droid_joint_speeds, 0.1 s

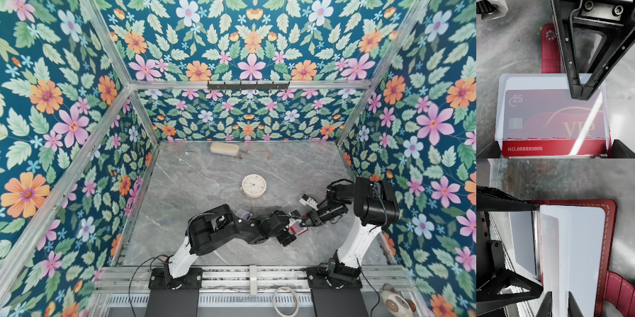R joints -13 113 50 -60 -46 -49, 205 -233 24, -21 79 -58, 25 -53 -81, 13. L joints -68 121 60 21 -2 -2, 199 -167 19, 32 -70 -64, -90 -43 1, 94. Camera -110 62 911, 62 0 -78, 0 -100 0

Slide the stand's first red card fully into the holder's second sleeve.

[0.00, 0.00, 0.00, 0.00, 0.00, 0.00, 0.87, -0.02, -0.10, -0.21, 0.16, -0.03, 0.03, 0.01]
